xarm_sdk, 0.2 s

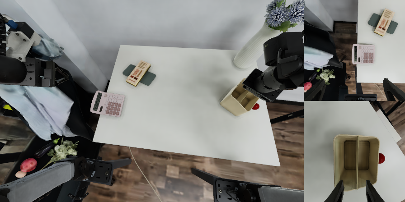R 368 -312 154, 27 -19 -94, -59 -81 -1, 36. L 272 358 310, 44 0 -90, 3 -100 1, 93. Camera 97 12 614, 38 10 -92, 12 -99 -6
right.set_servo_cartesian([368.4, -311.9, 154.4, -179.4, -19.4, -36.4])
right.set_gripper_position(331)
left.set_servo_cartesian([271.8, 358.1, 310.4, 179.3, -26.3, 1.9])
left.set_gripper_position(850)

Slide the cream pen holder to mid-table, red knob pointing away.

right.set_servo_cartesian([367.9, -314.8, 146.6, -181.1, -19.1, -36.9])
right.set_gripper_position(327)
